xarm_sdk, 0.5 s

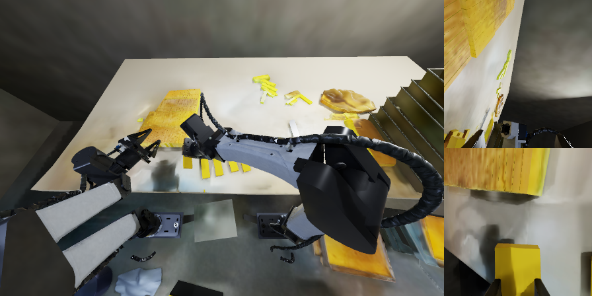R 269 134 97, 21 60 -77, 8 -80 -60, 28. L 303 257 163, 87 -49 -12, 22 16 96, 58. Camera 45 -15 571, 46 1 -89, 0 -100 -1
right.set_servo_cartesian([269.1, 133.7, 97.0, -142.1, -12.4, -3.6])
right.set_gripper_position(255)
left.set_servo_cartesian([303.0, 257.2, 163.2, 96.9, 14.2, 62.4])
left.set_gripper_position(533)

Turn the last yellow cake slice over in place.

right.set_servo_cartesian([232.8, 133.5, 23.8, -182.4, -23.7, 12.4])
right.set_gripper_position(194)
left.set_servo_cartesian([301.4, 255.6, 159.9, 97.2, 14.6, 61.4])
left.set_gripper_position(550)
